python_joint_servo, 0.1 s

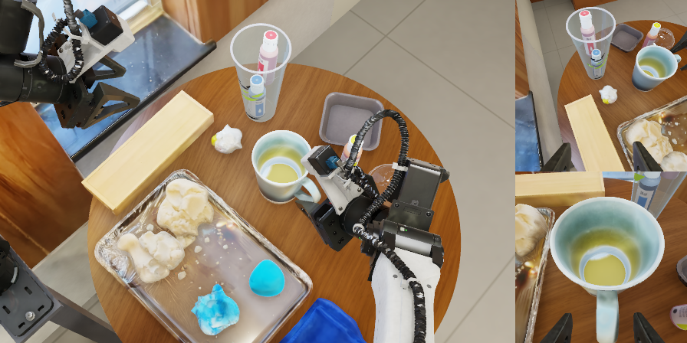R joints 27 130 96 -24 -45 -48, 419 37 86, 2 80 -59, 100 -2 0, 49. L joints 8 58 55 -40 22 20, 301 291 242, 72 -27 -64, -35 -94 0, 49. Camera 140 -116 851, 29 29 -91, 70 -72 0
right.servo_j([0.466, 2.264, 1.682, -0.415, -0.786, -0.834])
right.gripper.move(0.049)
left.servo_j([0.147, 1.010, 0.955, -0.706, 0.385, 0.343])
left.gripper.move(0.049)

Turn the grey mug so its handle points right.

right.servo_j([0.407, 2.169, 1.686, -0.554, -0.820, -0.898])
right.gripper.move(0.050)
left.gripper.move(0.050)
